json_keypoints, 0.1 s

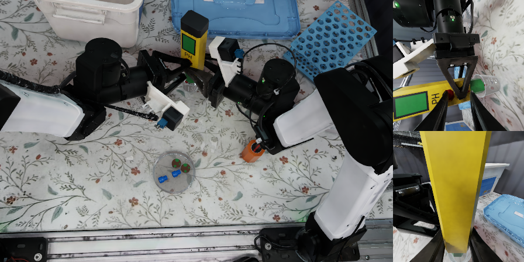R 366 -74 98, 58 80 -12, 81 -59 -1, 35. L 345 -49 105, 39 -89 -24, -21 17 -96, 37. Camera -1 3 694, 34 -12 -93, -4 -99 11
{"right": {"points": [296.2, -170.7, 112.5, 343.9, -58.1, 98.5, 388.3, -90.4, 97.7]}, "left": {"points": [297.7, 57.3, 133.5, 339.2, -44.4, 77.5, 350.9, -53.9, 132.1]}}

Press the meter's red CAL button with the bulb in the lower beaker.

{"right": {"points": [292.1, -165.9, 111.6, 347.3, -59.9, 97.2, 364.2, -70.6, 97.0]}, "left": {"points": [301.5, 55.5, 133.1, 343.6, -45.8, 77.1, 356.0, -54.9, 130.5]}}
